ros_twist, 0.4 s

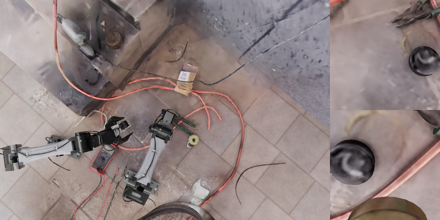R 304 -231 111, -3 0 -100, 29 -96 -1, 61. L 261 -56 166, 58 -43 -69, -59 -81 0, 86. Camera 339 -234 1205, 7 3 -100, 41 -91 0

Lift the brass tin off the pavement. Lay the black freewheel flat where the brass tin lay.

right_twist: {linear: {x: -0.001, y: 0.055, z: -0.005}, angular: {x: -0.01, y: -0.01, z: -0.01}}
right_gripper: {position: 0.042}
left_twist: {linear: {x: -0.007, y: 0.041, z: 0.034}, angular: {x: -0.02, y: 0.01, z: -0.04}}
left_gripper: {position: 0.092}
